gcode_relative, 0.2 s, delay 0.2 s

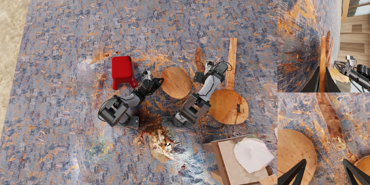R 270 -345 124, 35 3 -93, -25 -96 -13, 88. L 272 -82 118, 60 -70 -38, 16 -35 92, 11. Camera -119 2 1122, 29 7 -96, 1 -100 -7

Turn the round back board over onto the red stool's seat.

T1 G91 G1 X21.0 Y-8.4 Z-2.4 A-1.6 B-3.4 C3.6 S88.4
T2 G91 G1 X-2.8 Y3.6 Z23.1 A1.5 B-3.8 C3.1 S0.0
